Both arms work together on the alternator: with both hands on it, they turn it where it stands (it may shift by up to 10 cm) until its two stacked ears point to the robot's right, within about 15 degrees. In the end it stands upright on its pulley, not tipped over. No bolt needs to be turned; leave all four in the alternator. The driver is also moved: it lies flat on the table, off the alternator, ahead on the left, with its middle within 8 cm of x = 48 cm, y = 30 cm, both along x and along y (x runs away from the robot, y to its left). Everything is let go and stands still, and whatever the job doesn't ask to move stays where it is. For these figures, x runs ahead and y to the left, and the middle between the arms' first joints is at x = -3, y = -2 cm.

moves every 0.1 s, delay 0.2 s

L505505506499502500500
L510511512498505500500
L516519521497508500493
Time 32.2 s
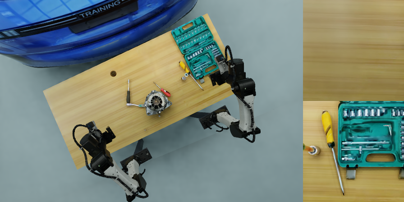C588 R588763304479588542589498546094 L430765220479588542589499546094

L518523528497509500493
L513519526498506501500
L512520528498506501495
L512521529498506501495
L514523531498507501500
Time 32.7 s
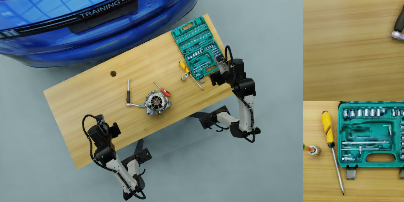C588 R588763304479588542589498546094 L439773229488591540594498534085

L515524532498507501495
L516525533498507501495
L516523532498507502500
L516525532498508501495
L516526532498508501500
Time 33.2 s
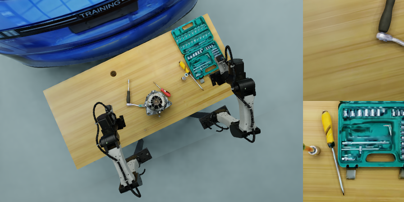C588 R588763304479588542589498546094 L447783240494593536598498520079

L515526531498507501500
L516528531498508501500
L516530531498508501500
L515530530498508501500
L513533529498507501494
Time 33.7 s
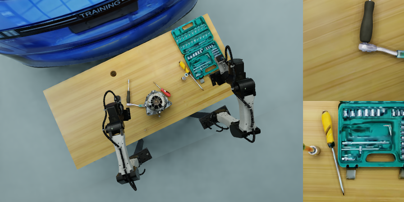C588 R588763304479588542589498546094 L455793251499595532600498508074

L510534526499506502494
L508532523499505502500
L506525518500504502500
L503522516501503502500
L500519512
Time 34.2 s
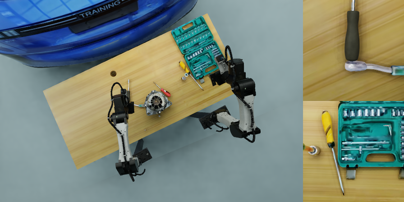C588 R588763304479588542589498546094 L459805260502596529600497501069

L499519509
L499518508
L500516507
L500515507
L500515506
